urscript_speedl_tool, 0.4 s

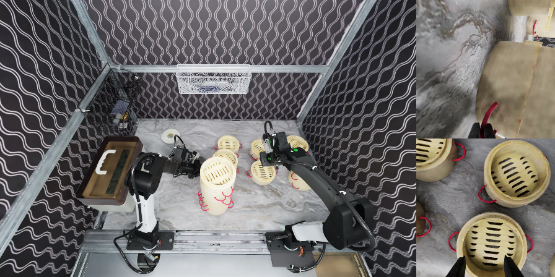R 285 738 452, -7 87 50, 99 -1 16, 37. L -7 867 446, 88 47 8, 47 -88 7, 6. Camera 895, 0 79 62, 100 0 0

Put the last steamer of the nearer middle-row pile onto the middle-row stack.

speedl(in_tool([-0.070, 0.114, 0.032, -0.10, -0.01, 0.17]), a=5) # right
rq_move(148) # right
speedl(in_tool([0.000, 0.000, 0.000, 0.00, 0.00, 0.00]), a=5) # left
rq_move(242) # left
